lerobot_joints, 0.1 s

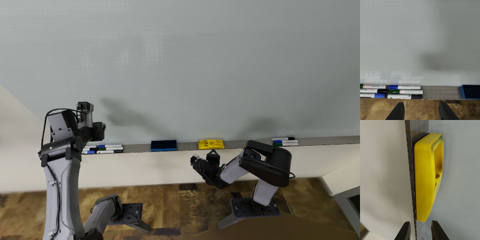R joints 58 101 23 24 64 -45, 265 -164 31, 89 -26 -38, 39 1 92, 26. L joints 17 53 65 -49 14 9, 277 360 294, 80 1 -60, 2 -100 1, 41. Camera -127 35 811, 63 -3 -77, -4 -100 0
{"right_j1.pos": 57.8, "right_j2.pos": 101.1, "right_j3.pos": 23.3, "right_j4.pos": 23.6, "right_j5.pos": 63.7, "right_j6.pos": -44.8, "right_grip.pos": 28, "left_j1.pos": 17.4, "left_j2.pos": 53.0, "left_j3.pos": 64.5, "left_j4.pos": -49.2, "left_j5.pos": 14.3, "left_j6.pos": 9.5, "left_grip.pos": 44}

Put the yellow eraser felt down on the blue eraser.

{"right_j1.pos": 57.8, "right_j2.pos": 101.1, "right_j3.pos": 23.7, "right_j4.pos": 21.9, "right_j5.pos": 64.6, "right_j6.pos": -43.8, "right_grip.pos": 27, "left_j1.pos": 17.9, "left_j2.pos": 51.9, "left_j3.pos": 64.8, "left_j4.pos": -47.1, "left_j5.pos": 15.7, "left_j6.pos": 9.2, "left_grip.pos": 44}
